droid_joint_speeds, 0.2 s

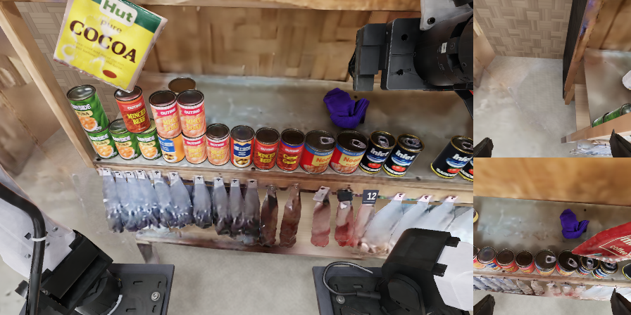R joints 47 43 66 -70 38 30, 191 -176 317, 82 -1 -57, 1 -100 4, 92. L joints 65 90 94 -62 49 48, 269 502 322, 83 1 -56, 2 -100 2, 92. Camera -129 12 494, 67 1 -74, 2 -100 0

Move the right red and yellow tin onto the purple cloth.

[0.00, 0.00, 0.00, 0.00, 0.00, 0.00, 0.00, -0.02, -0.17, -0.24, 0.05, 0.07, 0.12, 0.00]
